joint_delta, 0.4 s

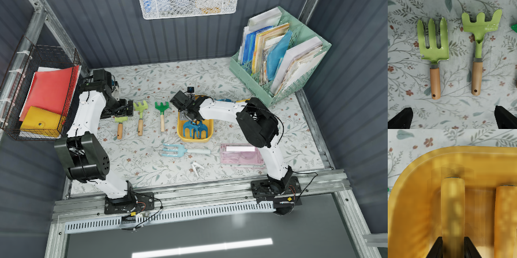R joints 48 122 88 -31 22 47, 378 19 42, 53 4 -85, -6 -99 -9, 19. L joints 3 95 81 -63 0 3, 347 319 140, 23 0 -97, -1 -100 0, 90. Camera -163 38 922, 46 -3 -89, -10 -99 -2

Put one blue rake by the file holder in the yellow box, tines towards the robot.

R498515470548510507513
